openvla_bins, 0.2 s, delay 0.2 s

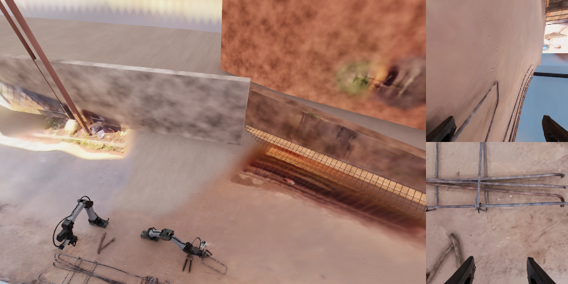R -1345 977 1935, -9 92 38, -98 -15 15, 55. L -37 1119 2009, 93 32 20, 35 -55 -76, 92. Camera 2292, 0 -70 -71

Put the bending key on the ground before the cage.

128 128 128 128 128 128 152 121 128 129 129 122 134 255
